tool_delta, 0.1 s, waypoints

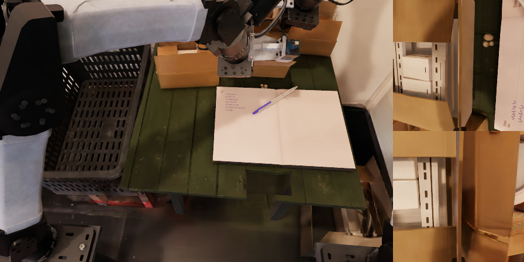R 187 427 547, -19 92 34, 9 -32 94, 1. L 82 439 450, 25 82 51, -8 54 -84, 2. Camera 550, -3 85 52, 100 4 0

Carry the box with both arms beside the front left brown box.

R503497523501503498499 L501503519502504500498
